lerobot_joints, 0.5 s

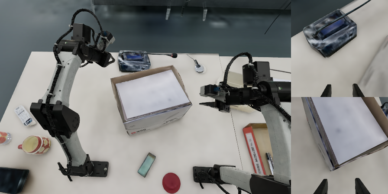R joints 1 85 91 -80 -43 -83, 288 -190 290, 18 69 -70, 98 -8 18, 37. L joints -2 121 122 -62 25 24, 509 223 224, 43 -43 -79, -57 -81 13, 28. Camera 58 26 835, 38 2 -92, 5 -100 0
{"right_j1.pos": 0.9, "right_j2.pos": 85.4, "right_j3.pos": 91.5, "right_j4.pos": -80.5, "right_j5.pos": -43.3, "right_j6.pos": -82.5, "right_grip.pos": 40, "left_j1.pos": -2.0, "left_j2.pos": 121.0, "left_j3.pos": 122.2, "left_j4.pos": -61.7, "left_j5.pos": 24.6, "left_j6.pos": 24.4, "left_grip.pos": 30}

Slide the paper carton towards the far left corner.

{"right_j1.pos": 5.0, "right_j2.pos": 91.9, "right_j3.pos": 96.8, "right_j4.pos": -87.7, "right_j5.pos": -48.3, "right_j6.pos": -95.4, "right_grip.pos": 35, "left_j1.pos": -10.0, "left_j2.pos": 124.0, "left_j3.pos": 128.2, "left_j4.pos": -57.7, "left_j5.pos": 29.9, "left_j6.pos": 27.0, "left_grip.pos": 30}
